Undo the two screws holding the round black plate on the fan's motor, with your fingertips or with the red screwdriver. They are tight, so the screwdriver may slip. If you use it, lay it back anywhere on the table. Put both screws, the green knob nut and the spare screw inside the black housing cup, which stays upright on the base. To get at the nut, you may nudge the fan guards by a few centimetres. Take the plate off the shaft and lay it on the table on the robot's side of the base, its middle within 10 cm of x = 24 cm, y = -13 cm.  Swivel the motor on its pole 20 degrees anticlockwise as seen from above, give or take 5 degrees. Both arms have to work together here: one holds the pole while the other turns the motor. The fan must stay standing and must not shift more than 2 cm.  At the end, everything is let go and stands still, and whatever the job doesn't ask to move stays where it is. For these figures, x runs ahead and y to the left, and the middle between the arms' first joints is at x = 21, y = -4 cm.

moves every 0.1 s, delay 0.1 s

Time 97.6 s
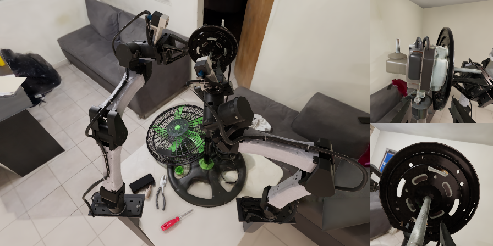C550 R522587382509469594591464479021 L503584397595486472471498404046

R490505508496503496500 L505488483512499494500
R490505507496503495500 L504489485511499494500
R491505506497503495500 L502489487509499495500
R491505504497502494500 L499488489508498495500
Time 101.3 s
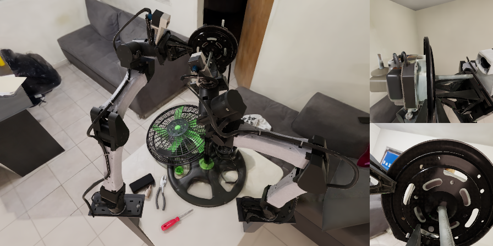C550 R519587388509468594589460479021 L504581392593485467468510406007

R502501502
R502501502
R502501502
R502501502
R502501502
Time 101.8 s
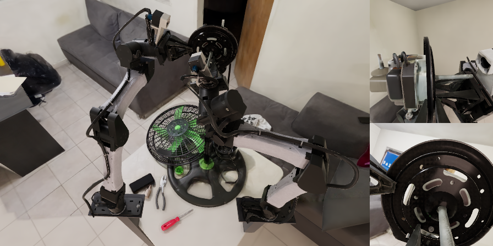C550 R519587388508468594589461479021 L504581392593485467468510406007

R502501502
R502501502
R502501502
R502501502
R502501502
R502501502500501499479
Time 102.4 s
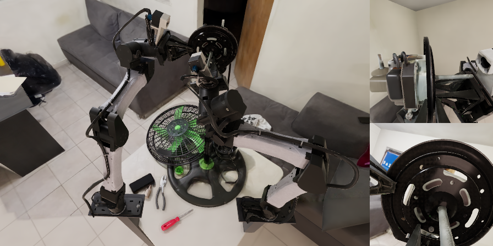C550 R519587388508468594589461479014 L504581392593485467468511406007

R502501502500501499479
R502502502499501499494
R502502502499501499494
R502502502499501499494
R502501501
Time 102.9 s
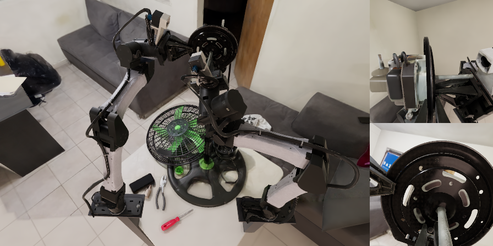C550 R519587388508468594590461479007 L504581392593485467468511406007

R502501501
R502502501
R502502502
R502502502
R502501501
R502502501
R502501501
R502502501
R502502501
R502502501
R502502501
R502502502
R501502500499502493494
R499502499499502487494
R499502499499502480494
R499502499499502476494
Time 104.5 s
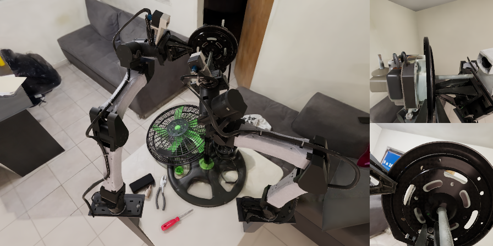C550 R519587388506469595585452479007 L504581392593485467468511406007

R499503499500501474494
R499503499500500473494
R499503499501498473494
R499503499501498473494
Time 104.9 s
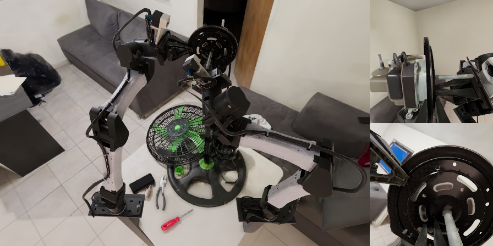C550 R518587388499470595573435480007 L504581392593485467468511406007

R499503499502497473494
R499503499502497473494
R499503499502496474494
R499503499502496474494
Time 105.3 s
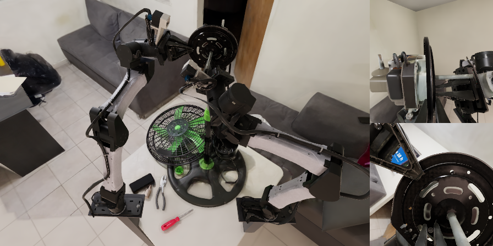C550 R518587388485472595554417484007 L504581392593485467468511406007

R500503499502496474494
R500502499501496474494
R500502499500497475494
R501502500500497475494
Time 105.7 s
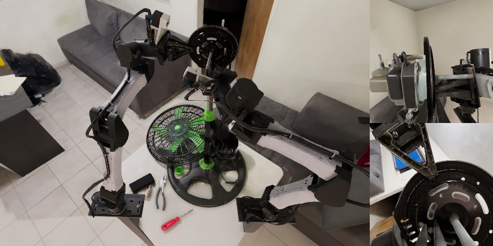C550 R518587387472478593533406488007 L504581392593485467468511406007

R501502500500497476494
R501502500500496476494
R501502500500496476494
R501502500499496476494
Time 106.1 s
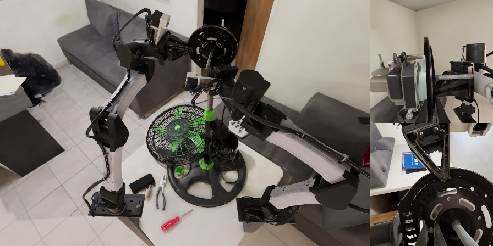C550 R517587387462488591512401492007 L504581392593485467468511406007

R501501500499496477494
R501501501499496478494
R501501502498497478494
R500501502498497478494
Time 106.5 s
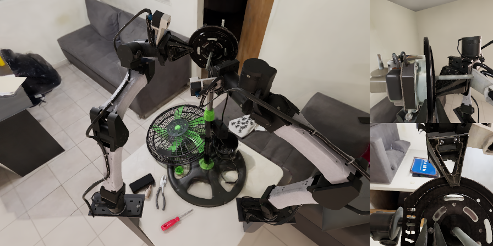C550 R517588387453502588489401496007 L504581392593484467468511406007

R500501499500499484494
R499501496502501491494
R499501494502502495494
R499502492502502496494
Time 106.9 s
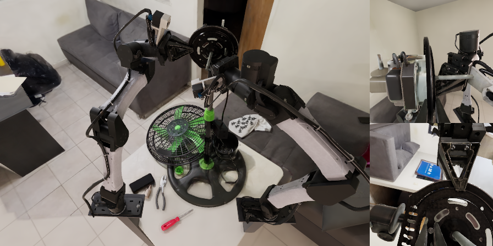C550 R517588387451508587479402498007 L504581391593484467468511406007

R500502490502503496494
R499502488502502497494
R499502488501501497494
R500502488501501497494
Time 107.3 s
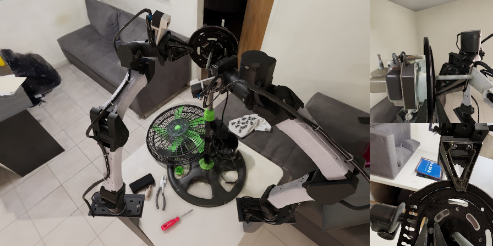C550 R517588387454508588478403497007 L504581391593484467468511406007

R500502488
R500502488
R500502488
R500502488
